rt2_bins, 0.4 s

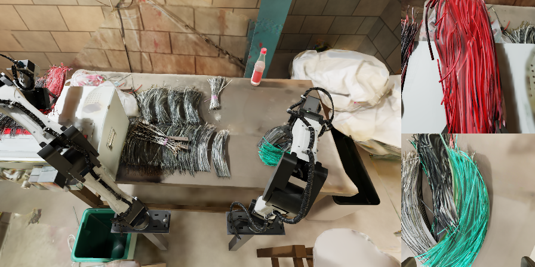R 264 -381 151, 21 -36 -91, -94 -34 -9, 91. L 330 518 314, 71 -2 -70, 2 -100 5, 35. Camera -187 -4 877, 56 0 -83, 1 -100 1

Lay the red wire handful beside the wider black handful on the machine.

0 134 101 98 160 117 150 38 134 154 101 126 131 128 188
